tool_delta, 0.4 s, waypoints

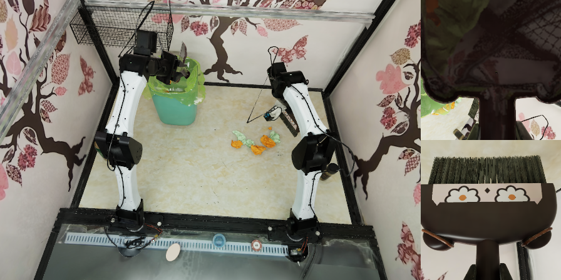R 361 762 613, 58 77 27, -41 0 91, 21. L -91 637 676, 60 59 53, 30 -79 54, 29. Camera 983, 2 86 51, 100 -2 0

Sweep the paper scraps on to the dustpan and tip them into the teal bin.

R500500500500500500479 L494495494501498500471
